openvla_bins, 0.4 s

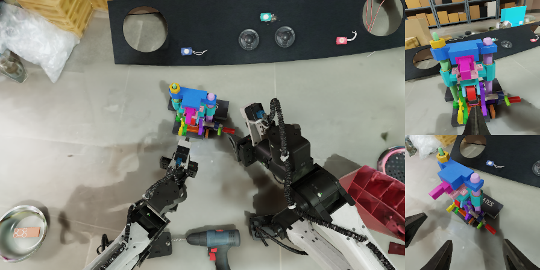R 98 -11 601, -47 -47 74, 85 -46 25, 59. L -45 19 658, 25 -87 43, 96 29 3, 0. Camera 829, 0 -31 -95

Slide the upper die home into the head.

173 82 114 152 96 77 163 133 118 143 125 124 127 0
